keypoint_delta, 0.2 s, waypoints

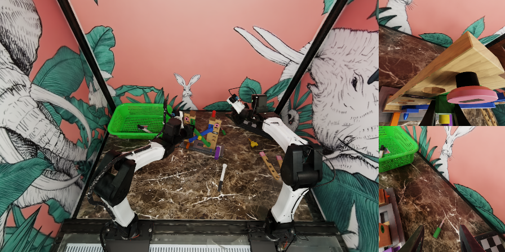R 224 650 642, -56 51 65, 66 -21 72, 45. L 17 683 559, 54 39 75, 75 -62 -21, 20. Camera 879, 1 77 64, 100 -1 0

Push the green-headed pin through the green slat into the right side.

R488548496509490522515499506 L502499499485513505515489496
